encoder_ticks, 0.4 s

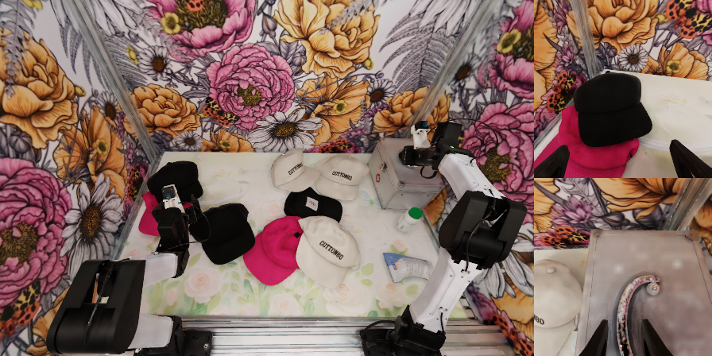R joints -19 120 105 -28 -12 -11, 556 -461 191, 74 -3 -67, -5 -100 -1, 31. L joints -1 84 21 50 -18 -3, 386 350 147, 93 29 -22, 30 -95 -2, 93. Camera -61 58 795, 64 -1 -76, -1 -100 0
1827,3410,3239,1725,1909,1925,31,2042,3009,2288,2615,1843,2012,93

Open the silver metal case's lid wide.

1831,3428,3237,1744,1908,1915,30,2042,3009,2288,2615,1843,2012,93
